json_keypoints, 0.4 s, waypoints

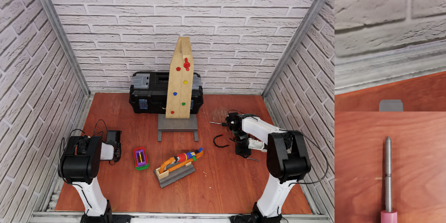R 304 -330 44, -12 -41 -90, -97 25 1, 31. L 310 459 41, 20 91 -35, 97 -23 -3, 54. Camera -116 65 887, 63 -1 -78, 1 -100 1
{"right": {"points": [317.6, -280.4, 152.4, 328.3, -336.5, 43.8, 278.9, -323.5, 44.2]}, "left": {"points": [285.3, 349.6, 82.8, 345.6, 450.8, 39.5, 273.9, 467.7, 41.6]}}

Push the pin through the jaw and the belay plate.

{"right": {"points": [317.7, -285.1, 134.7, 330.3, -341.3, 26.2, 280.0, -328.5, 26.2]}, "left": {"points": [289.6, 349.7, 109.4, 346.3, 452.0, 68.0, 284.5, 466.5, 68.0]}}
